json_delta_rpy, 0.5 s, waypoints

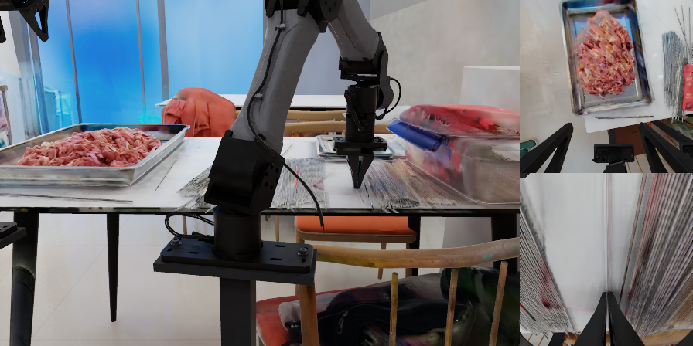R 352 -400 13, -1 0 -100, 8 -100 0, 4. L 278 268 305, 47 -2 -88, -2 -100 1, 92. Camera -524 -353 262, 95 17 -26, 18 -98 0

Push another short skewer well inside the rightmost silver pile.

{"right": {"position": {"x": -2.8, "y": -16.1, "z": 26.3}, "rotation": {"roll": 0.0, "pitch": 0.0, "yaw": 0.1}, "grip": 0.00}, "left": {"position": {"x": -0.1, "y": -0.1, "z": 0.1}, "rotation": {"roll": 0.0, "pitch": 0.0, "yaw": -0.1}}}
